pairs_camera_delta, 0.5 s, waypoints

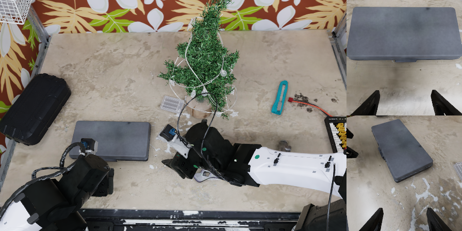R -4 104 814, -65 1 76, 49 -76 43, 60. L -207 158 818, 8 -12 99, 100 4 -7, 69. Camera 853, -4 -51 -86

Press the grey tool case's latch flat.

done
